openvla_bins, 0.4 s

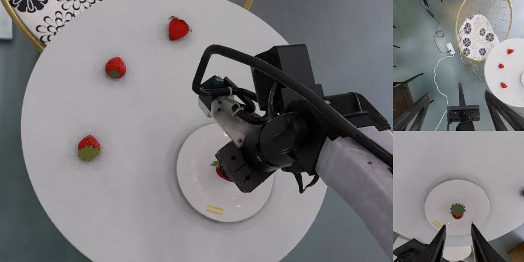R 58 44 694, -29 20 94, 75 -57 35, 41. L -352 -253 400, -8 -16 98, 92 37 14, 92. Camera 700, 26 -31 -91

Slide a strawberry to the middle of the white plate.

121 133 149 114 130 121 113 128 128 128 128 128 128 255
